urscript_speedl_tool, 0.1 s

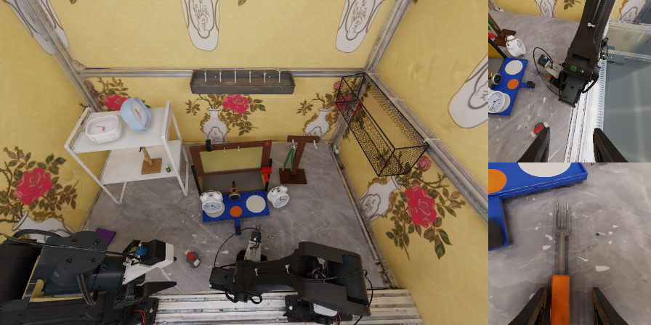R 44 784 231, 19 70 69, 97 -4 -23, 44. L -153 478 104, 75 64 16, 21 0 -98, 45. Camera 801, 1 76 65, 100 -1 0

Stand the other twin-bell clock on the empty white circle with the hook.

speedl(in_tool([-0.004, -0.016, -0.016, 0.04, -0.10, 0.10]), a=5) # right
rq_move(131) # right
speedl(in_tool([0.000, 0.000, 0.000, 0.00, 0.00, 0.00]), a=5) # left
rq_move(131) # left
